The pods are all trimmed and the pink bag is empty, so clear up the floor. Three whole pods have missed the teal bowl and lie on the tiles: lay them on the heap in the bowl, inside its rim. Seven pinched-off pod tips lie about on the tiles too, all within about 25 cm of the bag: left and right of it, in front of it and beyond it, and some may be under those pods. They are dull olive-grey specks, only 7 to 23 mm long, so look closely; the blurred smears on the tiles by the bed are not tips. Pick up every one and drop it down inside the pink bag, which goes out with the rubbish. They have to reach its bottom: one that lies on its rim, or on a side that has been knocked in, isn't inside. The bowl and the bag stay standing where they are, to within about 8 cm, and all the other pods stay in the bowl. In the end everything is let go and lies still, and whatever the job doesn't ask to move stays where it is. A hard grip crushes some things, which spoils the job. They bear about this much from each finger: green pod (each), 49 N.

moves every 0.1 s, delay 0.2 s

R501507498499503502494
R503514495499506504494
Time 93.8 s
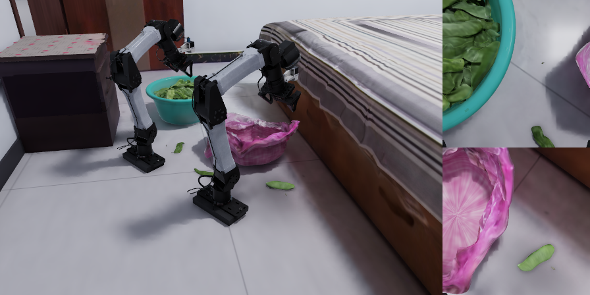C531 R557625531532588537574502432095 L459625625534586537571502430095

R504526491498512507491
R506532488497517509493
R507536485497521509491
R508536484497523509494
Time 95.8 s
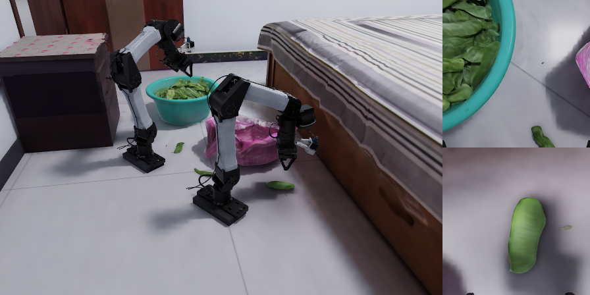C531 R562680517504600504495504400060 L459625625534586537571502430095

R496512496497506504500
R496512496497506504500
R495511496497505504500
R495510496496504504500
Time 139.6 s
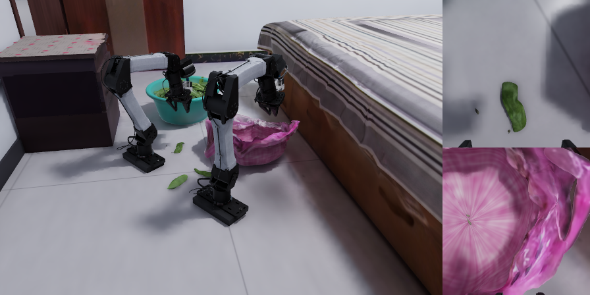C531 R554643554525591533585496447023 L456664604512598514592494461061

R499468469505506499500 L494518492497491503500
R498470467505506499500 L494520491497491503500
R500467462505507499500 L494524487496491504500
R498470469505505499500 L494520489497492503500
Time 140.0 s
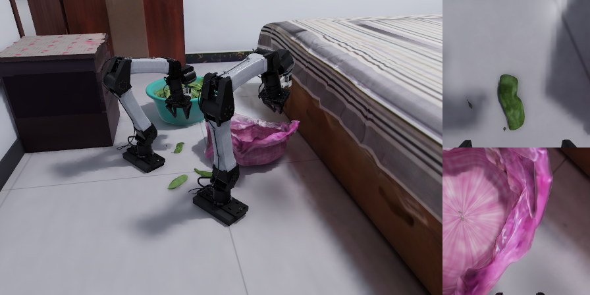C531 R556636544527590534580499439023 L455671601509599511594495467061

R495474477504503498500 L495521488496491503500
R493480482503502499500 L495522488496491503500
R494482484503502499500 L494524486495491504500
R495483488503501498500 L495518489496493503500
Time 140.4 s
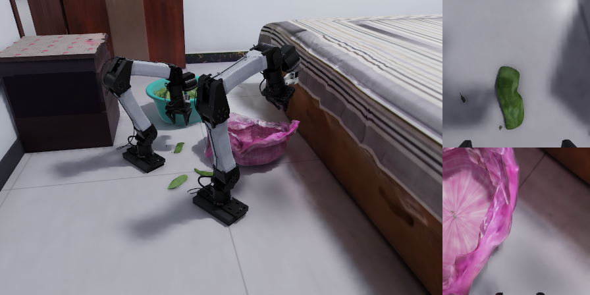C531 R558630534530589534574501433023 L454677598506600507596496474061

R495485493503500498500 L495515490496493503500
R494487497502499497500 L496514491496494503500
R495488498502499497500 L495515490496494503500
R496489498502499497500 L494514490496495504500
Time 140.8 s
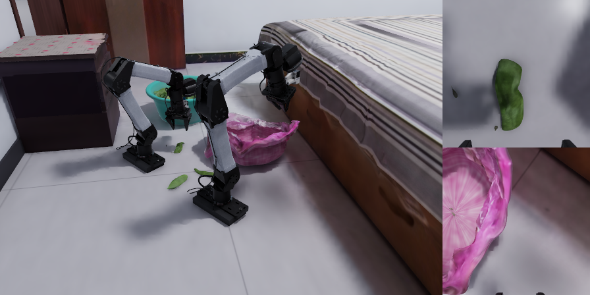C531 R558628531529589534573502432023 L454682595504600505598497480061

R496489498502500497500 L494512491496496503500
R496490498502500497500 L494511491496496503500
R498493499 L494511491496496503500
R499497500 L493511491496496504500
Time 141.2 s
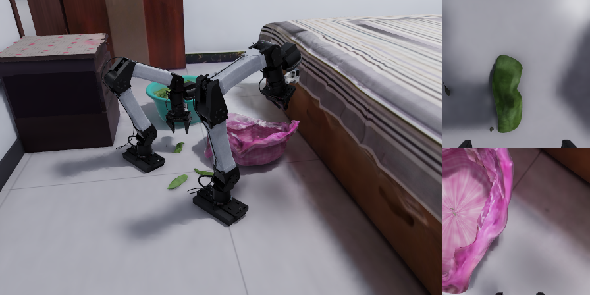C531 R557627531530588535573502432023 L454685593504600503599497483061

L494508492497497504500
R501502501 L494506494498498503500
R501502501 L494504495498499503500
R501502500 L493504495498499503500
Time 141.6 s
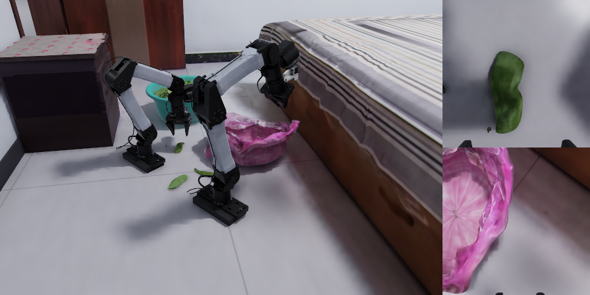C531 R557625530532587537573501432023 L454687592503600502599497486061

R501502500 L493504495498499503500
R501502500 L493504495498499503500
L494503496498499503500
L495501497498500503500
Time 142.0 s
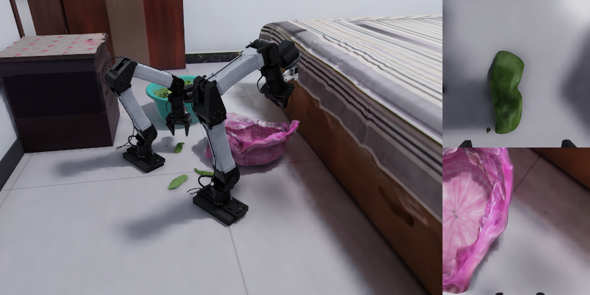C531 R557625530532587537573501432023 L454688592503600501599498486061

L496501497
L497500498
L498500499
hold
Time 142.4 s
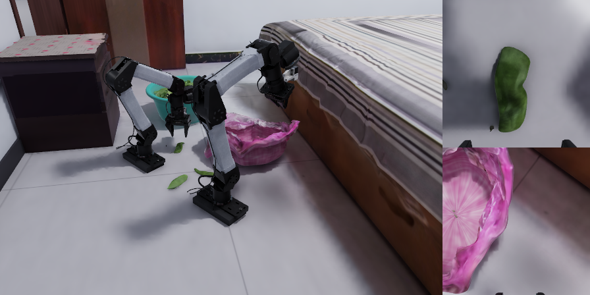C531 R557625530532587537573501432023 L453689591501600500599499487061

hold
hold
hold
hold
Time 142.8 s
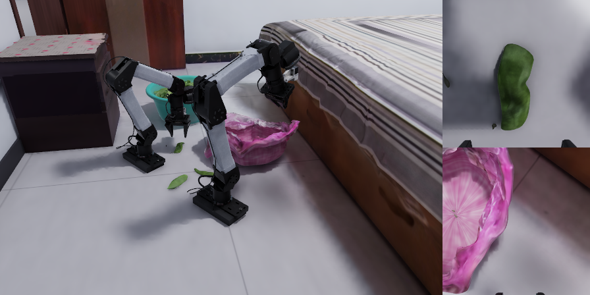C531 R557625530532588536573501432023 L452689591500600499599500487061

L500512503501500499495
L500523504501500499495
L500526504501500499494
L502524507501500498494
L505520510503500497494
L504519510503500497500
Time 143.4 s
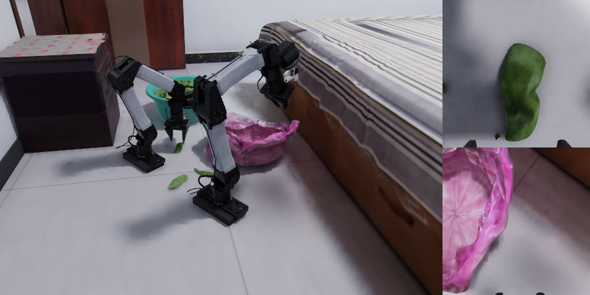C531 R557626530532588536573502432023 L451695590497600497599502487053

L504517507503501497500
L504514507503500497500
L504511506502500497500
L503509506502500498500
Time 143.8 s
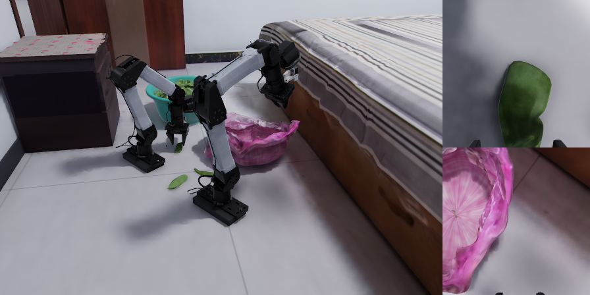C531 R557626530532588536573502432023 L451700591498600498599501487049

L502508505
L501508504
L500508503
L500508503
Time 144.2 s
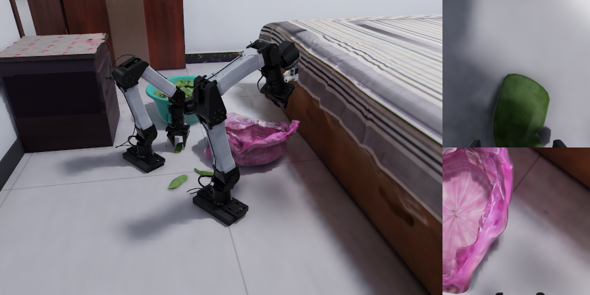C531 R557626530532588536573502432023 L452702592499600499599501486049

L501508503
L501506503501500499495
L501504503501500499495
L500503503501500499494
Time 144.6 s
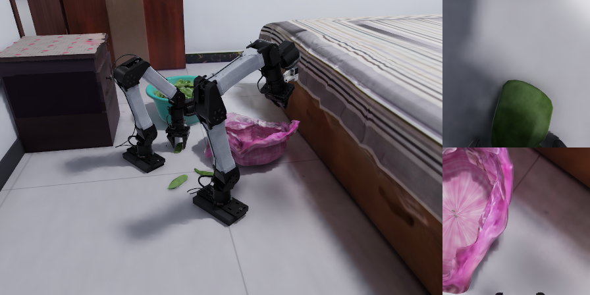C531 R557626530532588536573502432023 L452704592499600499599500486048

L499503502501500499494
L499503502501500499494
L499503501501500500494
L498503500501500500494
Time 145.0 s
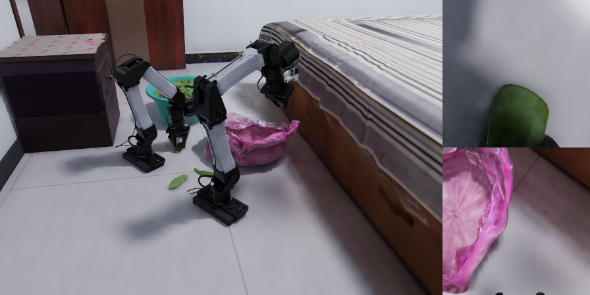C531 R557626530532588536573502432023 L452704592500600499599500486039

L498503500500500500494
L498503499500500500494
L498503499500500500494
L499503499500500500494
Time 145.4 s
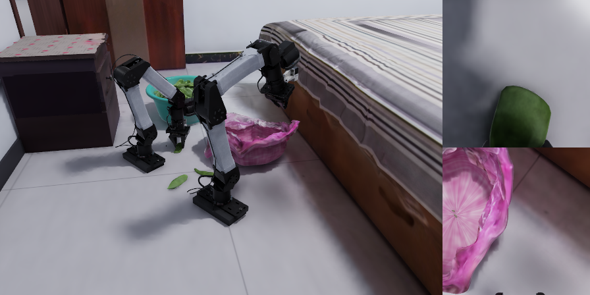C531 R557626530532588536573502432023 L452704593500600500599500486031

L499503499500500500494
L499503499500500500495
L499503499500500500507
L499503499
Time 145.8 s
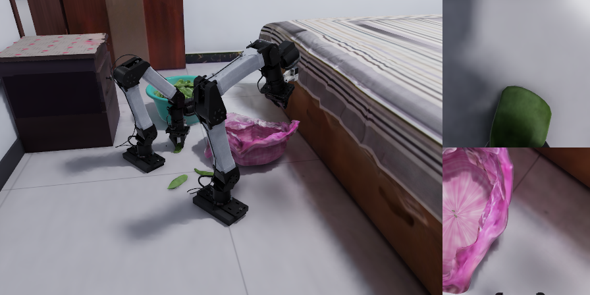C531 R557626530532588536573502432023 L452704593500600500599500486029

L499491499
L499479499
L502462501502502500500
L505448503504504499500
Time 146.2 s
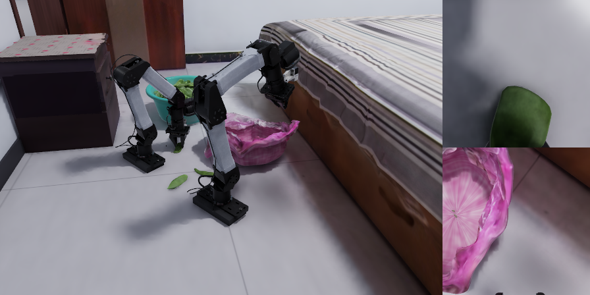C531 R557626530532588536573502432023 L452704592500600500599500486029

L506433506507506499500
L501427505507507500500
L497424511507506502500
L493425516507504503500
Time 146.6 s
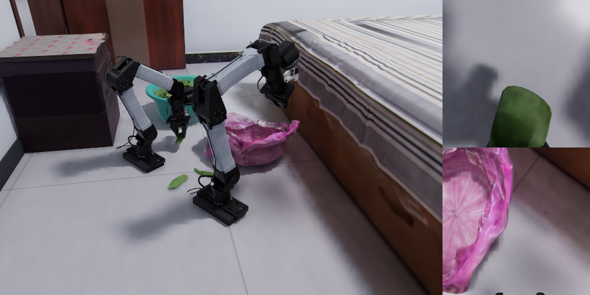C531 R557626530532588536573502432023 L455689595505600506599496484029

L490429524506503504500
L488433530506502504500
L488439538505502504500
L489443542505503504500
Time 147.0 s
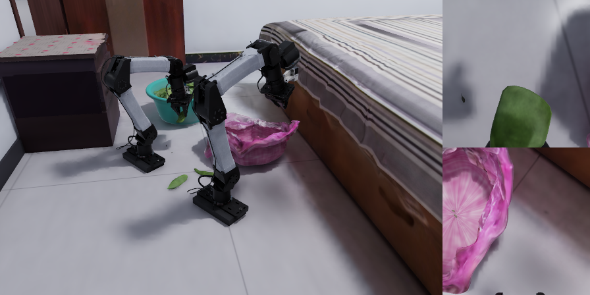C531 R557626530532588536573502432023 L457665603508599515598495481029

L490454541505504504500
L492463538504505503500
L492472534503505503500
L493474535503504502500
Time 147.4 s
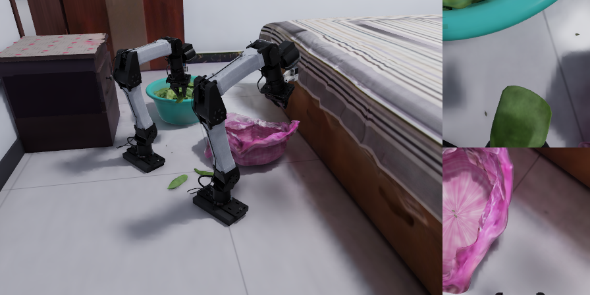C531 R557626530532588536573502432023 L455649619506598521598498482029

L495477537504504501500
L496479539504503500500
L496482540504503500500
L496483541504503499500
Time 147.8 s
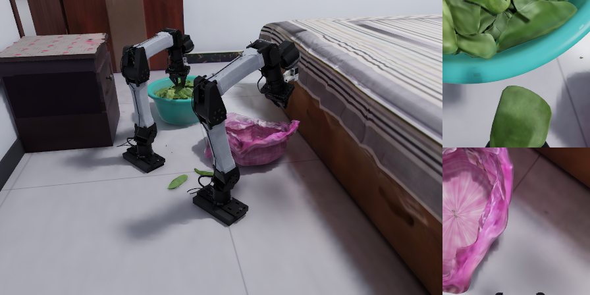C531 R557626530532588536573502432023 L453643631504597523598500480029

L497486541504504499500
L498488541504504498500
L499491542504504498500
L499493542504504497500
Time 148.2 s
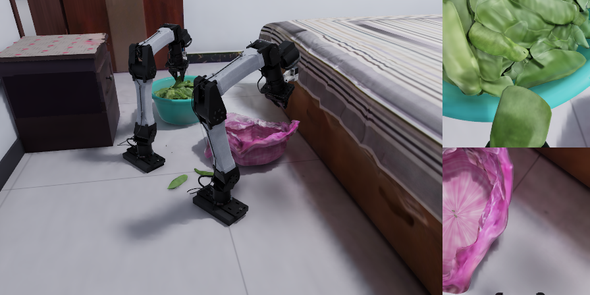C531 R557626530532588536573502432023 L450640646503597526598502480029

L500498542504504497500
L500501542503504497500
L502508541502504497500
L503512540502504497500
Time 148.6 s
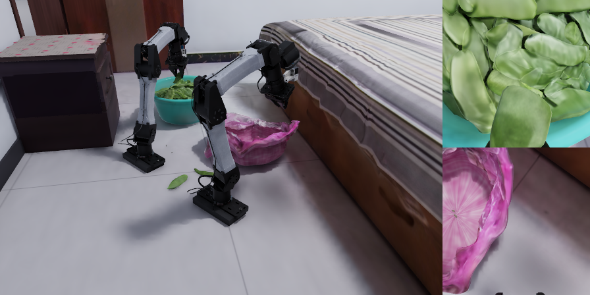C531 R557626530532588536573502432023 L448641660504596528598502479029

L503518535500504498500
L504517532501503498500
L505511526502503497500
L505504518502502497500
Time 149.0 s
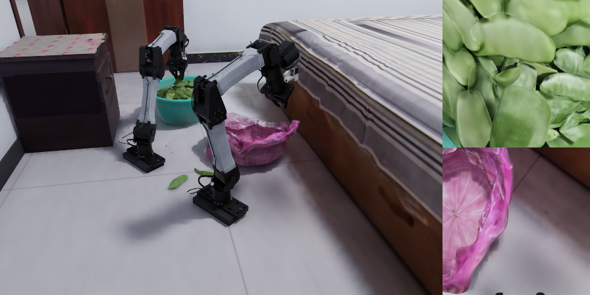C531 R557626530532588536573502432023 L447648671504597524597502477029

L506498514503502497500
L506500512504501497500
L505505510503501497500
L504509509503501497500
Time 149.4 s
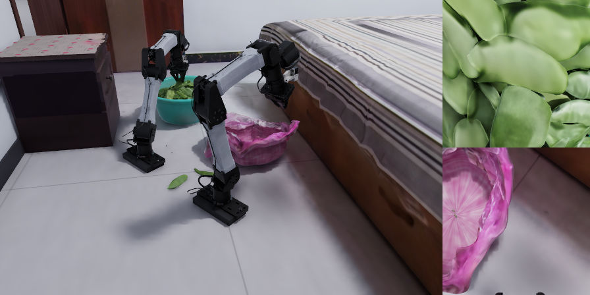C531 R557626530532588536573502432023 L447653676504597523597502475029

L504506509503501497500
L504502509504500497500
L505497510505500496500
L505499508505500497500
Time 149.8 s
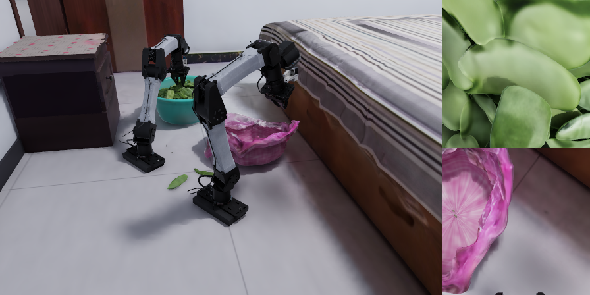C531 R557626530532588536573502432023 L447658677504598521597501475029

L504497507504500497500
L504495506504500497526
L504493505505500497526
L504493505504500497515
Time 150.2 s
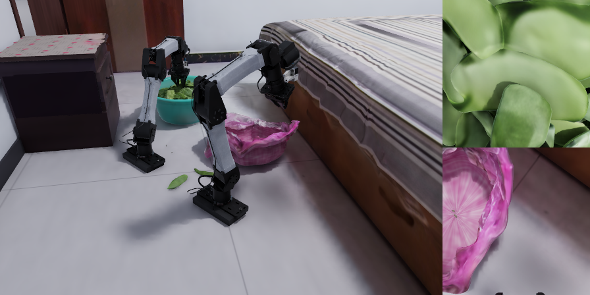C531 R557626530532588536573502432023 L447661678504597522597501475034

L503491504504500497500
L503486505505500497500
L503486504505500497500
L503486504505500497500
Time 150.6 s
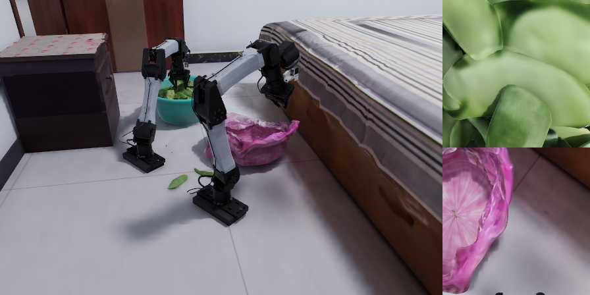C531 R557626530532588536573502432023 L447663678504598521597501475054

L503486503505500497500
L503487502504500497500
L502488501503500498500
L502491501
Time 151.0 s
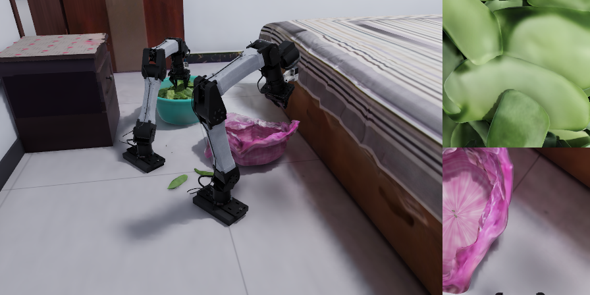C531 R557626530532588536573502432023 L448662679505597523597501475054

L501495501
L501496501
hold
hold
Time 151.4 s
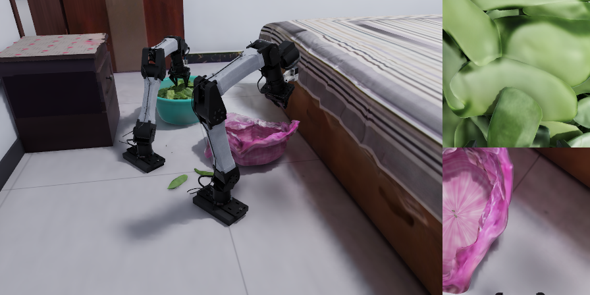C531 R557626530532588536573502432023 L448660679507597525597500475054

hold
L499502498
L500503498
L500502499
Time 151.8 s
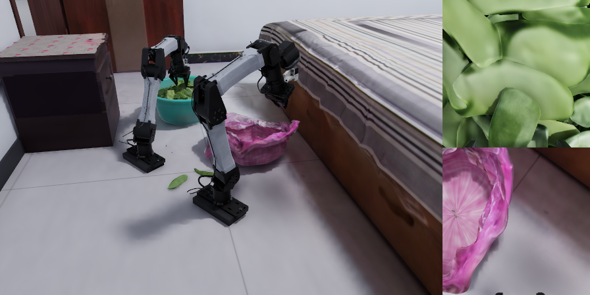C531 R557626530532588536573502432023 L448659680507596526597500475054

L500502500
L500502500
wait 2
L501494493501500500500
L503486486
L506474469502500501500
L507463456503500501500
L509466449
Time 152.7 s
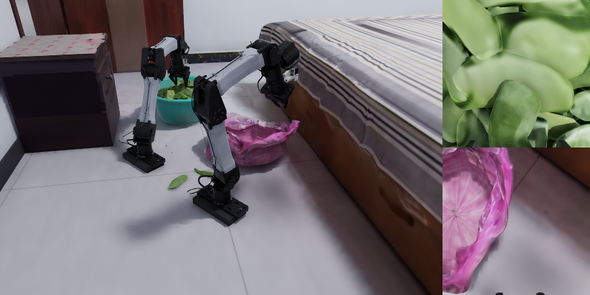C531 R557626530532588536573502432023 L448657678507596526597500475054

L508473451501500502500
L505487454498499503500
L504497455496499505500
L504502454495499505500
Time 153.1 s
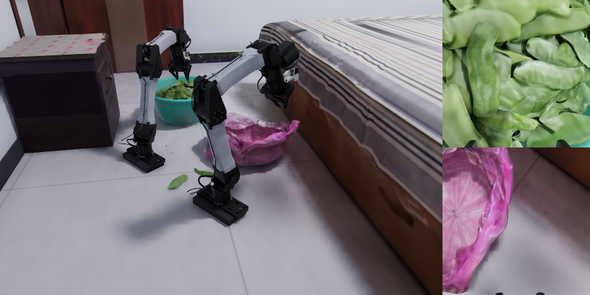C531 R557626530532588536573502432023 L452645663509595530596500473054

L504502453496499505500
L504502453497499504500
L504504454497498504500
L503507455497498505500
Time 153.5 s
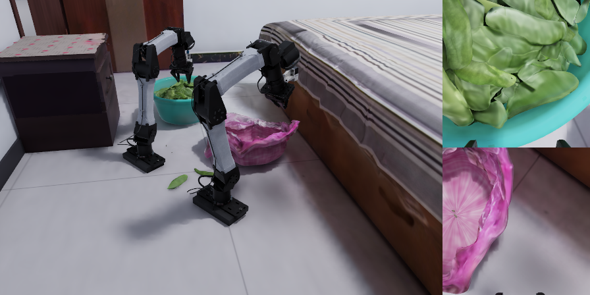C531 R557626530532588536573502432023 L455644649506597525596501472054

L503509455497498505500
L502512455497498505500
L501512456497498505500
L501513457497498504505
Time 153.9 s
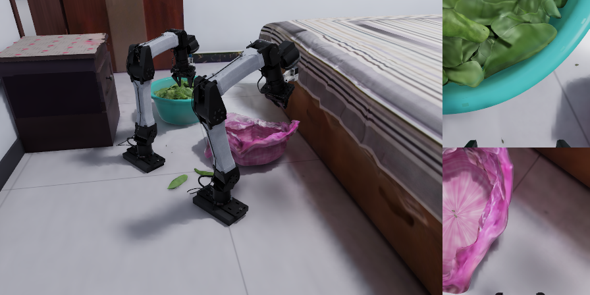C531 R557626530532588536573502432023 L458645634505597522595502470054

L500514457497498504505
L500516457497498504500
L499516457498498505500
L499517458498498505500
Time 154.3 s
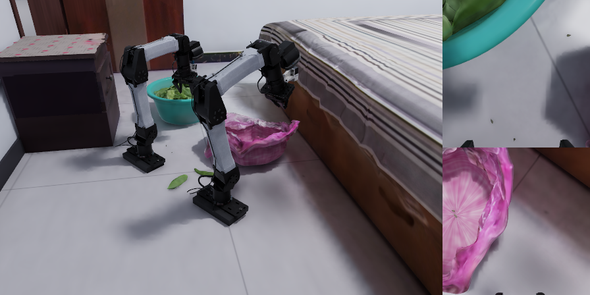C531 R557626530532588536573502432023 L461648619503598519595503468058

L498518459498498505500
L497519460498497504500
L497519460498497504500
L497520460498497503500
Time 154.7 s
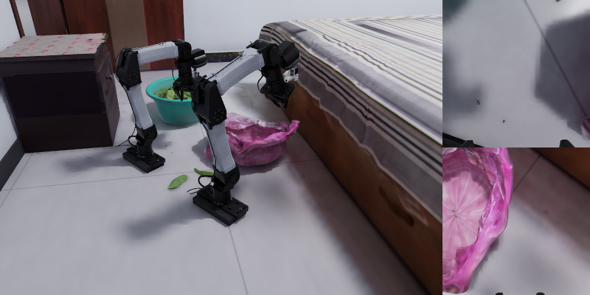C531 R557626530532588536573502432023 L463652605502599516594504465058

L497520461499497503500
L497521461499497503500
L498521461499498503500
L498521462498497502500
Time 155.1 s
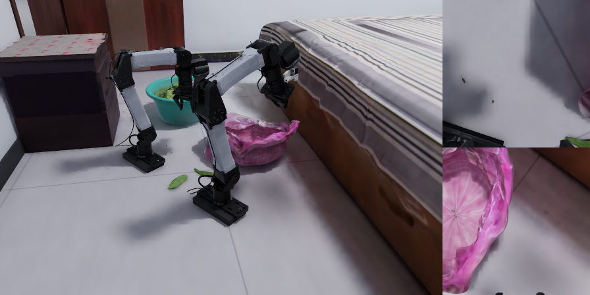C531 R557626530532588536573502432023 L464658591500599513593504463058

L497522462498497502500
L497522461498497501500
L496522460498497501500
L496523461497497501500
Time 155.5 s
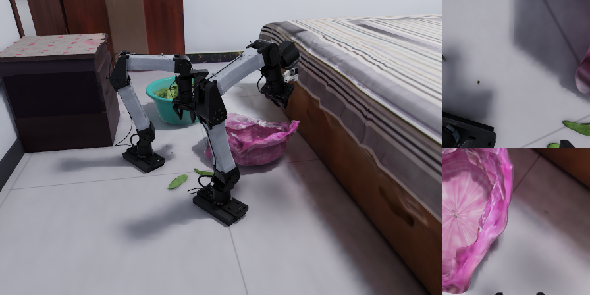C531 R557626530532588536573502432023 L464663577499599511591505460058

L495523461497497502500
L495523461498497502500
L495523460498497502500
L493524461498496502500
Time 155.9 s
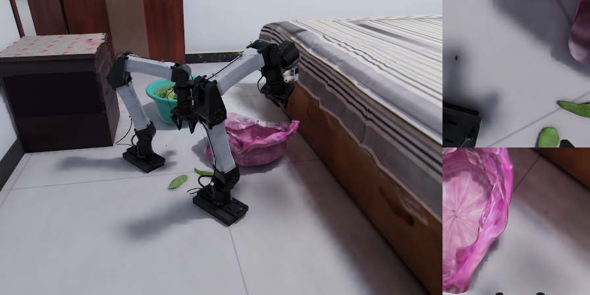C531 R557626530532588536573502432023 L464669564499600508590504457058

L492525462498496502500
L491525462498496502500
L492525461499496502500
L491525461499497502500
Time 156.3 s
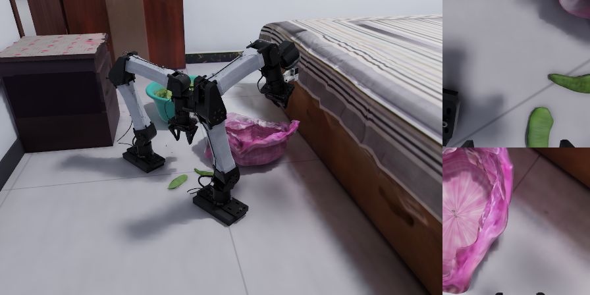C531 R557626530532588536573502432023 L463674550500600505589502454058

L491525462499497502500
L492520476500496502500
L493518480500495502500
L492517482500496501500
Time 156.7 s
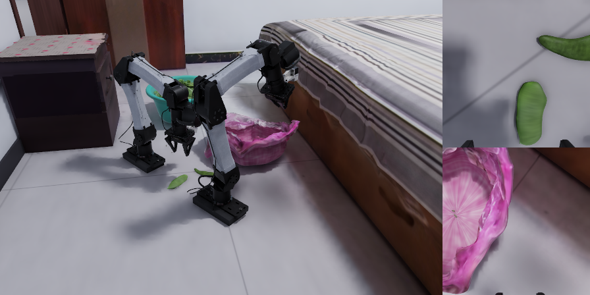C531 R557626530532588536573502432023 L461680536500600502588501452058

L490518481501497502500
L490516487502498502500
L492515491502498502500
L492514494502498502500
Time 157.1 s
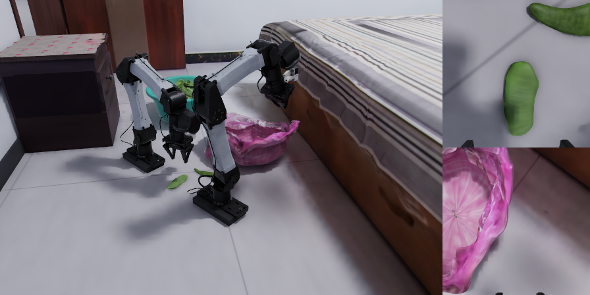C531 R557626530532588536573502432023 L460683529501600499589499454058

L491514494502499502500
L490514495503499503500
L491513497503499503500
L491513498503499503500
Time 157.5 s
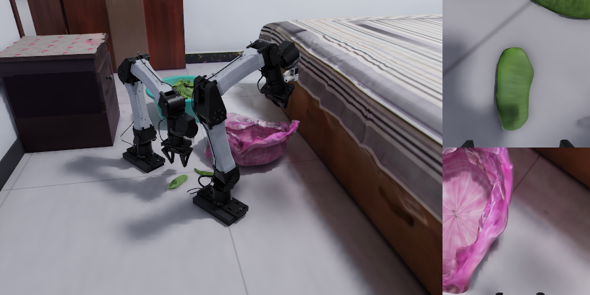C531 R557626530532588536573502432023 L460685525503600498589497454058

L491512498503499503500
L491512499503500503500
L492511502503500503500
L493510504504499503500
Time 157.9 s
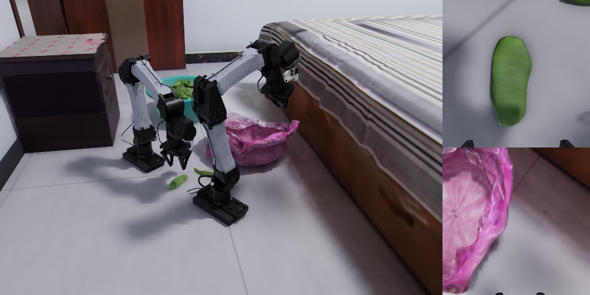C531 R557626530532588536573502432023 L459686522503600497589496455058

L493510506504499503500
L492510506504500503500
L493509507504500503500
L492509507504500503500
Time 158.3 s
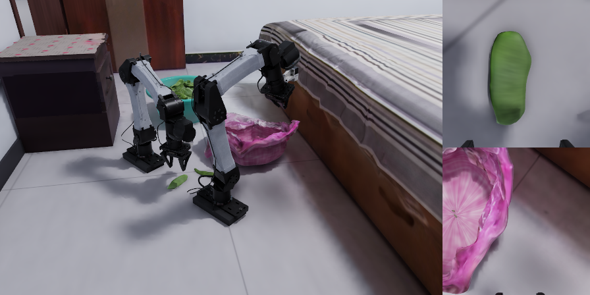C531 R557626530532588536573502432023 L459686521503600497589496455058

L493507506504500503500
L495505505503500502500
L498502503
L499501503
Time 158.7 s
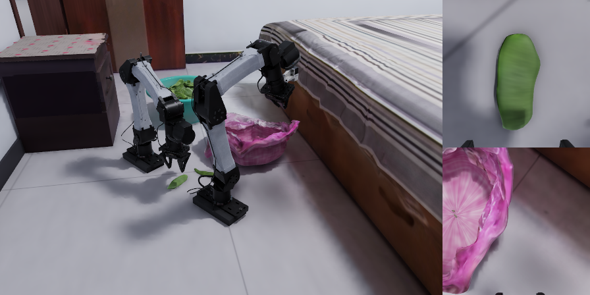C531 R557626530532588536573502432023 L457688522501600499589499455058

L499500503
L499500502
L499500502
hold
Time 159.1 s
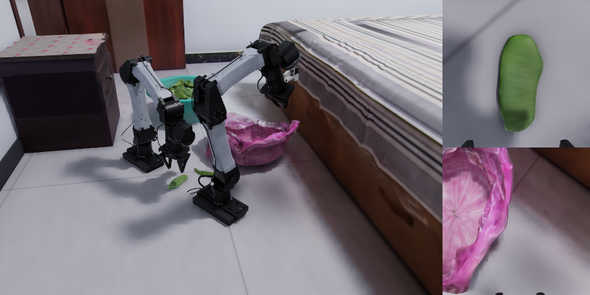C531 R557626530532588536573502432023 L457689522500600500589500455058

hold
hold
hold
hold
